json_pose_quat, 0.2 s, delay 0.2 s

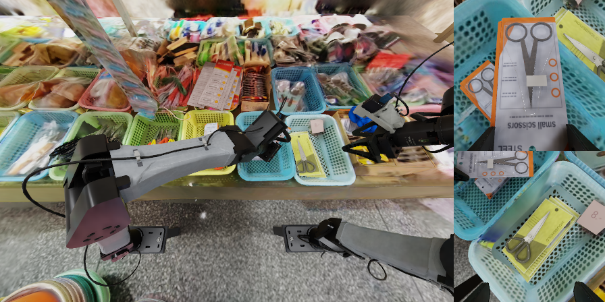R 265 -385 230, 37 37 -85, 71 -71 0, 75. L 311 -158 134, 47 -49 -73, -69 -72 4, 64. Camera 54 -11 575, 46 0 -89, -1 -100 -1
{"right": {"position": [0.265, -0.385, 0.230], "rotation": [0.105, -0.888, -0.368, -0.254], "gripper": 0.075}, "left": {"position": [0.311, -0.158, 0.134], "rotation": [0.153, 0.866, -0.343, 0.331], "gripper": 0.064}}

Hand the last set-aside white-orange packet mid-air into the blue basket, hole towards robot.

{"right": {"position": [0.259, -0.384, 0.230], "rotation": [0.107, -0.892, -0.360, -0.251]}, "left": {"position": [0.316, -0.152, 0.138], "rotation": [0.096, 0.907, -0.146, 0.384], "gripper": 0.057}}
